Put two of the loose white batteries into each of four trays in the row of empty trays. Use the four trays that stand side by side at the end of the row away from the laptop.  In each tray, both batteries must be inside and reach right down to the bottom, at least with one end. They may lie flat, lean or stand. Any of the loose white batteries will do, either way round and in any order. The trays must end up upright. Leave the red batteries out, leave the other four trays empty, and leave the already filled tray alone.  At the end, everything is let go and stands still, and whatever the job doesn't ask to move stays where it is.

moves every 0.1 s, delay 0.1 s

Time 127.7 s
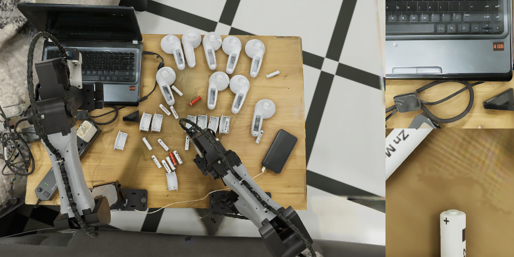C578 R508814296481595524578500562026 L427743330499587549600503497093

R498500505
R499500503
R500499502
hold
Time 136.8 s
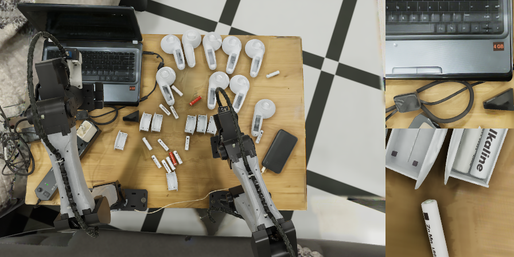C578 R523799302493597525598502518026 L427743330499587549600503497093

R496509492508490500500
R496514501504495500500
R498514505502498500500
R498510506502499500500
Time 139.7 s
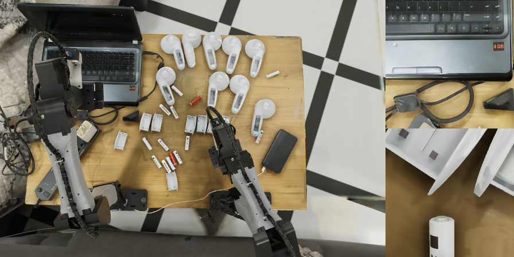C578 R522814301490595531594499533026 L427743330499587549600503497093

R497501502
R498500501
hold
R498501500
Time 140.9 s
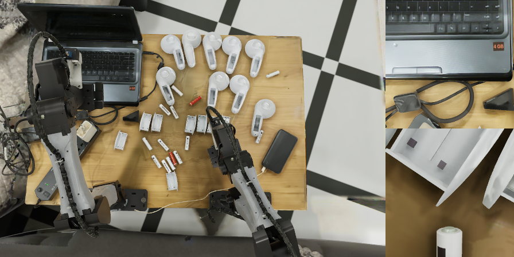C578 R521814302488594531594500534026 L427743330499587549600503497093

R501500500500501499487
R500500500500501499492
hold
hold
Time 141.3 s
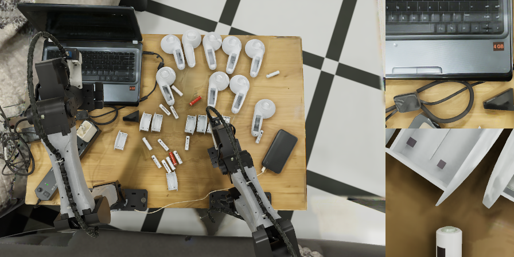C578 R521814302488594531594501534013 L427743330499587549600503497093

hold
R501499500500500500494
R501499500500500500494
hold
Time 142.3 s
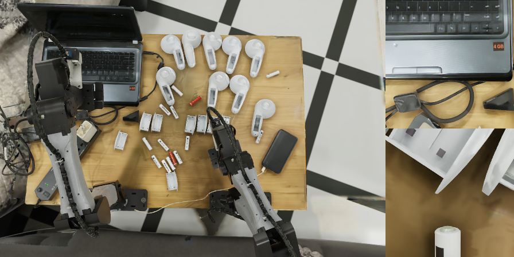C578 R521813301488595531594501533011 L427743330499587549600503497093

R500468499494510499500
R498470503490518499500
R493475512484528499500
R490482517479536499500
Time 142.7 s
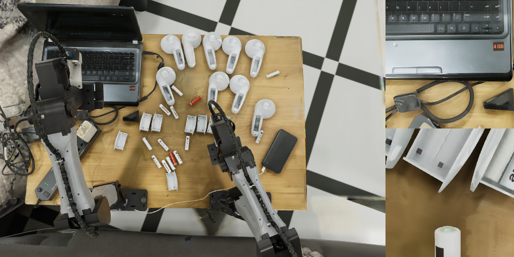C578 R520803302491595528597502525011 L427743330499587549600503497093

R488489522477539500500
R487492525478539500500
R488497523484531501500
R489501521489522501500
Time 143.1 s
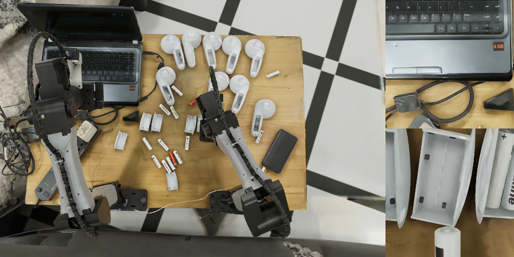C578 R516800311499600510600501494011 L427743330499587549600503497093

R495508513494513501500
R499513509497506501500
R501512504498503501500
R501512501497502501505
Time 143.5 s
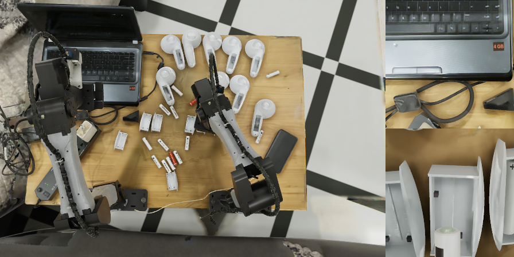C578 R514803317501600502598500478011 L427743330499587549600503497093

R501510498497501501500
R501508496497501501500
R500505496
R500504497
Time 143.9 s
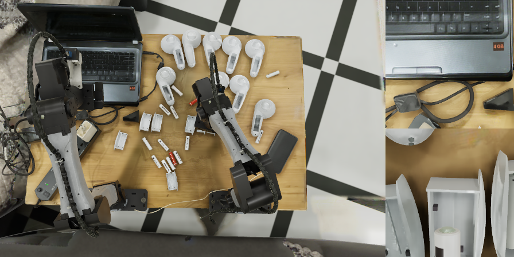C578 R514804318501600502597500477011 L427743330499587549600503497093

R500503497
R500503496
R500503496
R500503497
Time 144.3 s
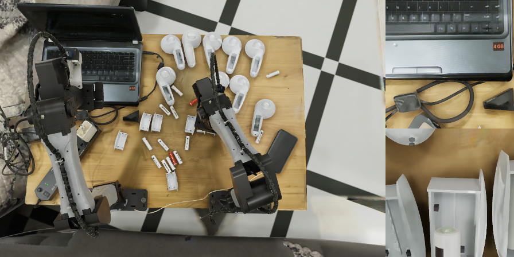C578 R514805318500600501597500477011 L427743330499587549600503497093

R500502498
hold
hold
hold
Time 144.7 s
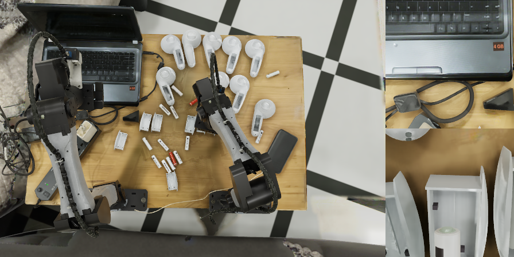C578 R514805317500600500597500477011 L427743330499587549600503497093

R501504501
R501508502499501499500
R501508503
R500507505
R500506507
R500507508
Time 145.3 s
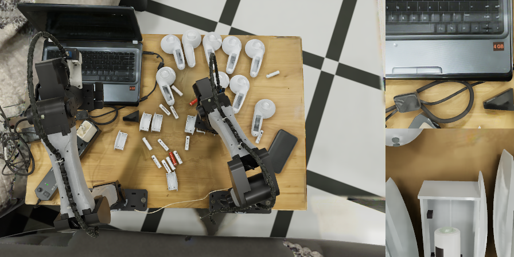C578 R514808317501600498597499476011 L427743330499587549600503497093

R500506506
R500505506
R500504507
R500503506
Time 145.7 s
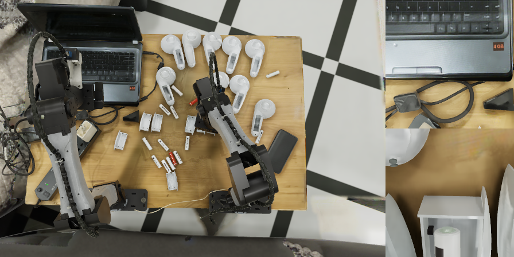C578 R514810318500600498597499475011 L427743330499587549600503497093

R500502505
R499500504
R500500503
R500500503
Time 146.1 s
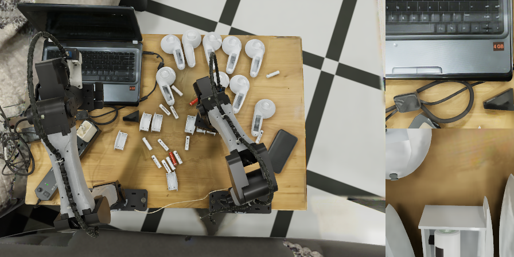C578 R514810319500600498597499475011 L427743330499587549600503497093

R500500502
hold
hold
hold
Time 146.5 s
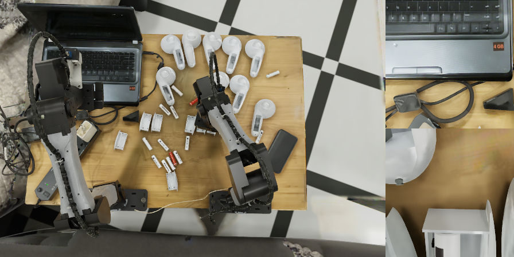C578 R514810319500600499597500475011 L427743330499587549600503497093

hold
R500500500500499500514
R500500500500500500506
hold
hold
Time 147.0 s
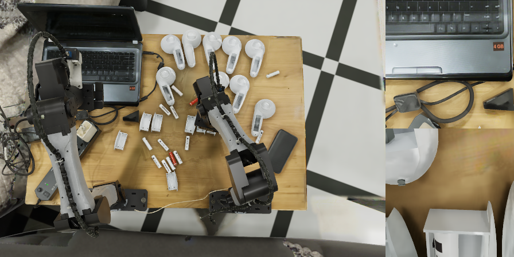C578 R514810320500600499597500476019 L427743330499587549600503497093

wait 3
R501488500
R501476500501502499500
R496470493505502497500
R490466487510502495500
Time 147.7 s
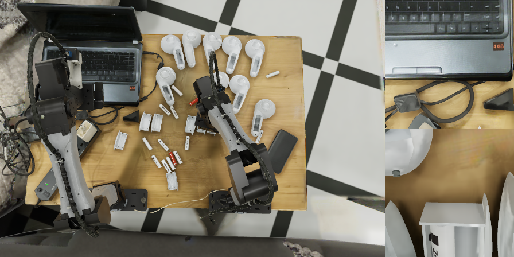C578 R514809319501600498597499475017 L427743330499587549600503497093

R477468478518501494509
R468475471523501494509
R464485464523500495506
R462489466524499496500
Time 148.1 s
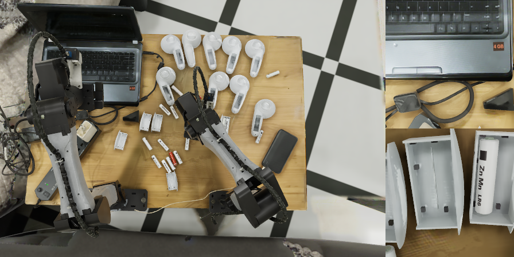C578 R505800310503599514598500482025 L427743330499587549600503497093

R467495476520498498500
R472498484517498500500
R485504498512500501500
R494508507508501501500
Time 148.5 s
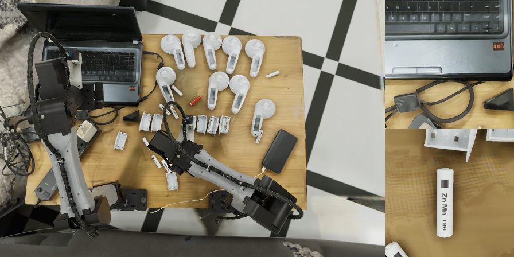C578 R494801298503596528600499492026 L427743330499587549600503497093

R500509509505502500500
R503508508504502499500
R503504507503502499500
R502500507504501499500
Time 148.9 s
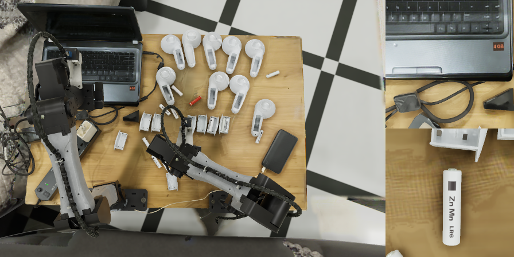C578 R493804298503595530600499492026 L427743330499587549600503497093

R501498506504501500500
R501498505504501499500
R502498505503501499500
R502498505503501499500
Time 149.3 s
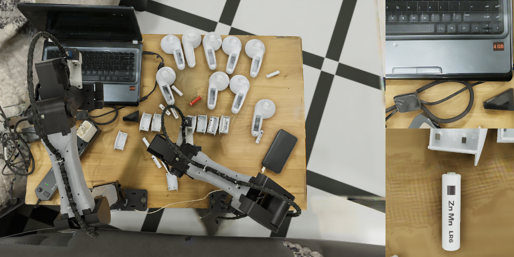C578 R493805298503595531600500491026 L427743330499587549600503497093

R502498504
R501498503
R501499502
hold
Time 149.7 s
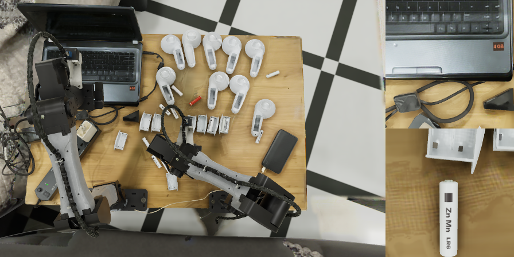C578 R493804299504595532600499491026 L427743330499587549600503497093

hold
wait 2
R500508503
R500514505
R500519506
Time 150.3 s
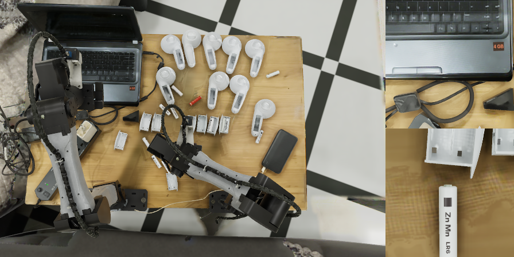C578 R494805300504594533599499490026 L427743330499587549600503497093

R498517506
R496514506
R496511505
R497511504
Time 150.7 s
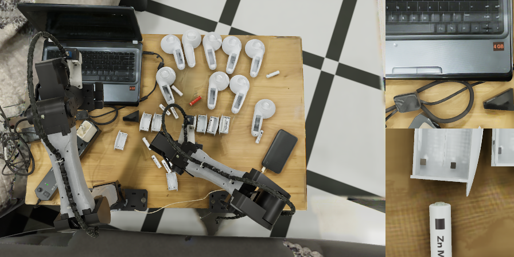C578 R494810302505594533599499489026 L427743330499587549600503497093

R497511503
R497510503
R498509503
R499508503
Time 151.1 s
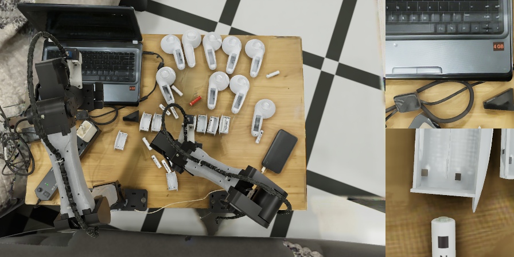C578 R494813303505594534599499489026 L427743330499587549600503497093

R499506501
R498504500
R498503499
R498503498
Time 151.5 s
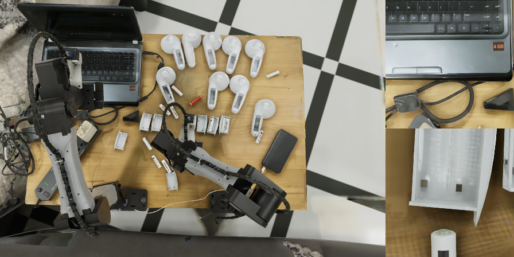C578 R494814304504594534599499489026 L427743330499587549600503497093

R499503498
R499503498
R499503498
R499502498
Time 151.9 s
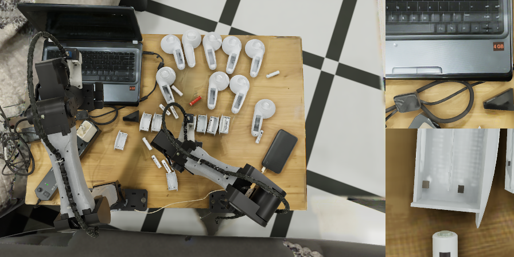C578 R494814304504594534599499489026 L427743330499587549600503497093

R499501498
R499501498
hold
hold
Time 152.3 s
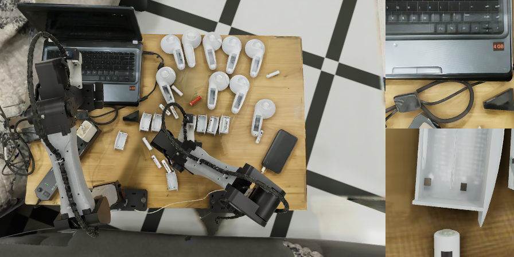C578 R494814304504594533600499490026 L427743330499587549600503497093

hold
hold
hold
R500500500500501500487
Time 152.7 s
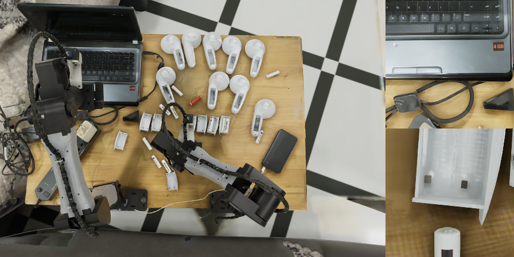C578 R494814304504594533600499490026 L427743330499587549600503497093

R500500500500501500487
R500499500500501500492
hold
hold
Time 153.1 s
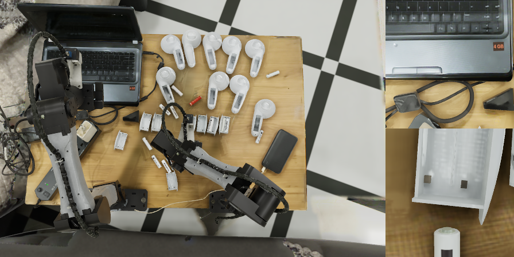C578 R494814304504594533600499490013 L427743330499587549600503497093

hold
R500499500501500500494
R500499500501500500494
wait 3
R500492500500500500505
R500484499
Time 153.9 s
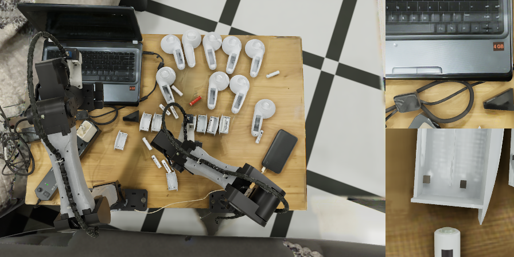C578 R494814304504594533599499490011 L427743330499587549600503497093

R499475496500499500500
R496468493499497500500
R503465496495497501500
R513466499490497502500
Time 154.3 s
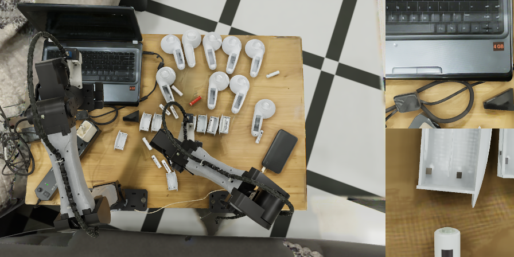C578 R494808303504595532600499490011 L427743330499587549600503497093

R527474505482499503500
R536482508477500504500
R539489512476501505500
R538494513477501506500
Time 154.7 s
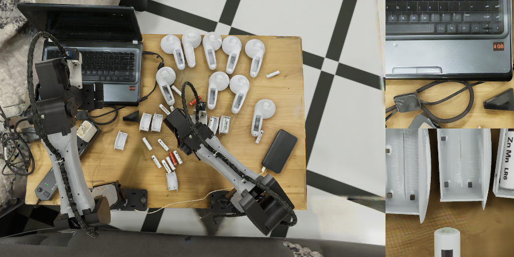C578 R504801308504598519598500482011 L427743330499587549600503497093

R529500515482500506500
R520502517488500506500
R508508514494498505500
R500511512498497504500
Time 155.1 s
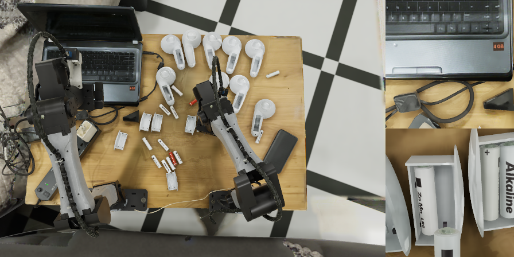C578 R516801315503600502596498473011 L427743330499587549600503497093

R496511507500497503500
R496510504499498502500
R496508500499498502500
R497506499498498502500
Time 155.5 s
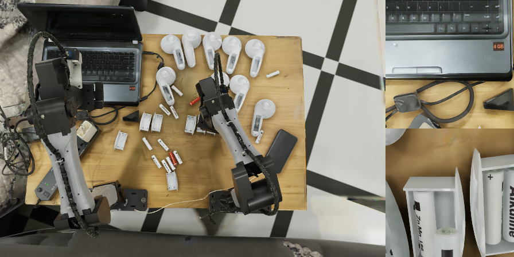C578 R516804317502600501597498474011 L427743330499587549600503497093

R497504499499498502500
R497503499499498502500
R497503499499498502500
R497503499499498502500
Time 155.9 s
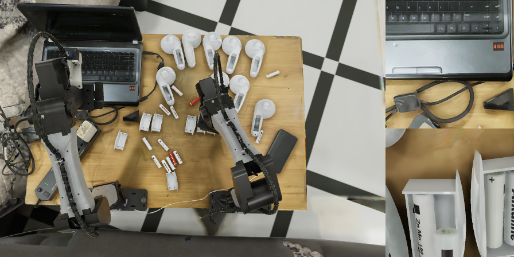C578 R516805317502600501597498474011 L427743330499587549600503497093

R497502499
R498502499
hold
hold
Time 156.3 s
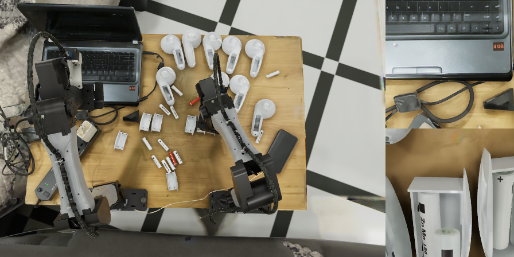C578 R516805317501600500597500476011 L427743330499587549600503497093

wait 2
R500504501
R501507502
R501508501
R501507503
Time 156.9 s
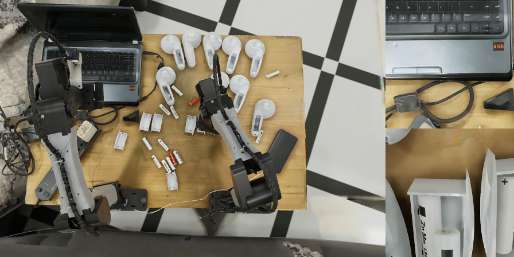C578 R516807317500600499597500476011 L427743330499587549600503497093

R502506505
R502507506
R502507506
R502507505
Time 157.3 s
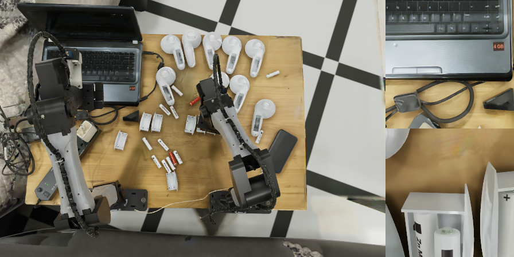C578 R516809318500600499597500476011 L427743330499587549600503497093

R502504504
R501502503
hold
hold
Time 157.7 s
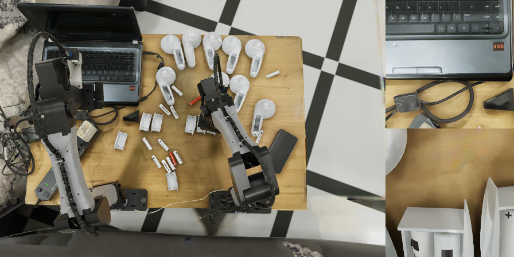C578 R516810319500600499597500476011 L427743330499587549600503497093

hold
hold
R501499501500500500514
R501499500500500500506
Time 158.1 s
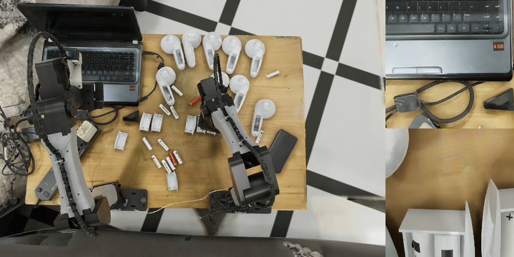C578 R516810319500600500597500476012 L427743330499587549600503497093

R501499500
hold
hold
hold
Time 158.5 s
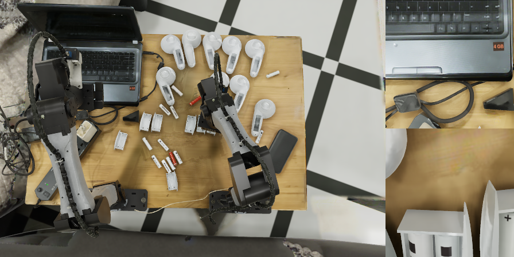C578 R516810319500600500597500476017 L427743330499587549600503497093

hold
R500488500
R500476499
R489467498505492500500
R478462496509484501500
R461469487514471502509
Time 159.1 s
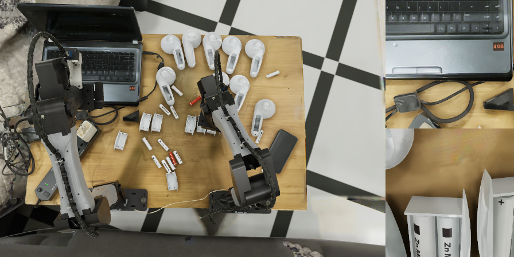C578 R516807319500600499597499477017 L427743330499587549600503497093

R449478482517463502509
R443487479519459502506
R442494478519458502500
R441495480520458503500
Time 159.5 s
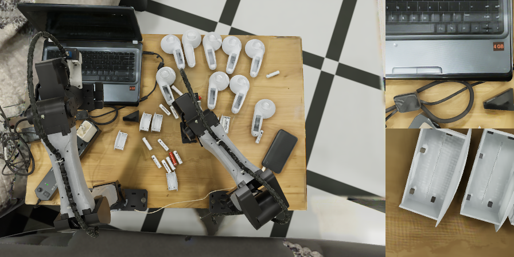C578 R499799310493599512598505519025 L427743330499587549600503497093

R438494481522458505500
R448496486519467506500
R457497492516475506500
R474503502511487505500
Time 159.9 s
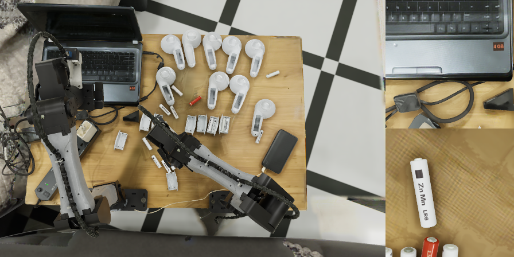C578 R481800299482596520580503559025 L427743330499587549600503497093

R484508508507495503500
R493512508504499501500
R496512506503500500500
R497506505503500500500
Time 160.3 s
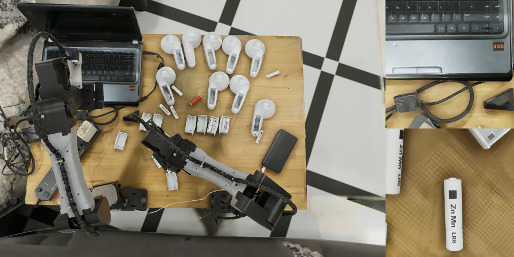C578 R478803299479595522576502565025 L427743330499587549600503497093

R497501505504500501500
R496499506504500501500
R497499505504500501500
R497499505503500501500
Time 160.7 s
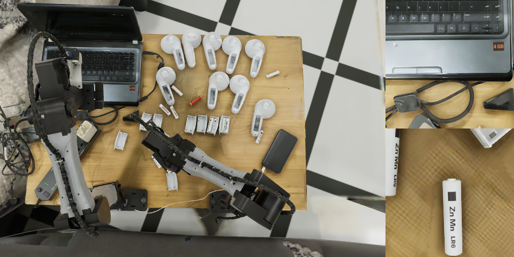C578 R478804299479595522576501565025 L427743330499587549600503497093

R497499504503500501500
R498499503
R499500502
hold
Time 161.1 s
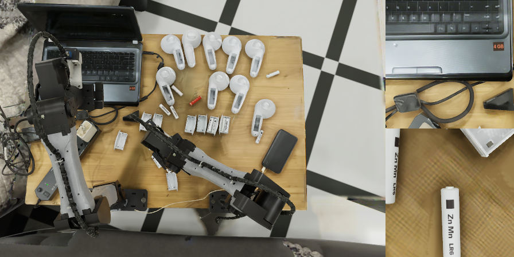C578 R477804300479595524576501565025 L427743330499587549600503497093

hold
hold
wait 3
R499508502
R498515503499498500500
